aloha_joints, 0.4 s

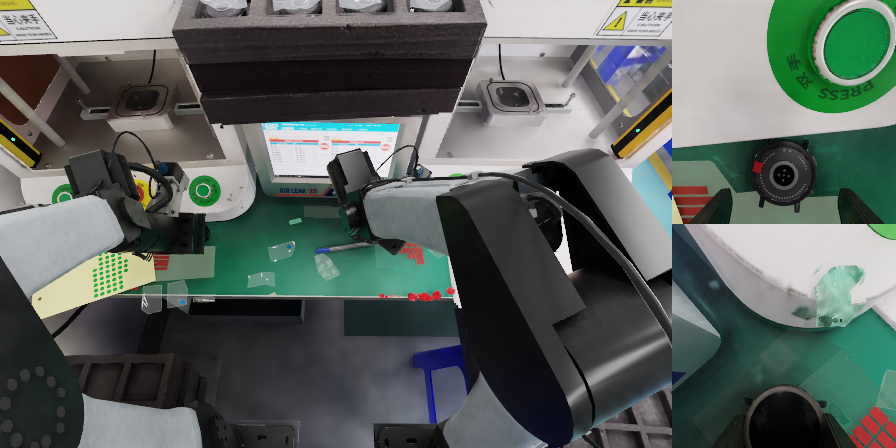R joints 22 106 55 -20 34 60, 369 -110 19, 45 -41 -79, -68 -73 -1, 46. L joints 25 94 48 -19 12 23, 332 279 36, 46 -1 -89, -1 -100 0, 66. Camera 55 4 548, 51 0 -86, 1 -100 0
[0.442, 1.642, 0.831, -0.327, 0.209, 0.408, 0.71, 0.379, 1.855, 0.956, -0.351, 0.586, 1.042, 0.50]

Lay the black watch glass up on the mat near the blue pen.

[0.442, 1.643, 0.831, -0.327, 0.209, 0.402, 0.71, 0.381, 1.887, 0.971, -0.340, 0.619, 1.031, 0.43]
